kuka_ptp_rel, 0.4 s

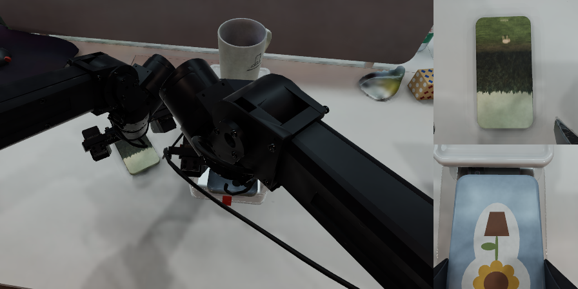R joints 48 105 105 -66 23 40, 339 -39 199, 51 1 -86, 4 -100 1, 74. L joints -27 116 99 -60 -27 -62, 432 178 96, 34 30 -89, 62 -78 -2, 87. Camera 74 -48 601, 58 8 -81, 14 -99 0

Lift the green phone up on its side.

R: PTP_REL {A1 0.02, A2 0.27, A3 0.41, A4 -0.31, A5 0.00, A6 0.11}
R: GRIP(54.6)
L: PTP_REL {A1 3.51, A2 4.74, A3 -0.02, A4 6.29, A5 0.89, A6 3.69}
L: GRIP(87.8)
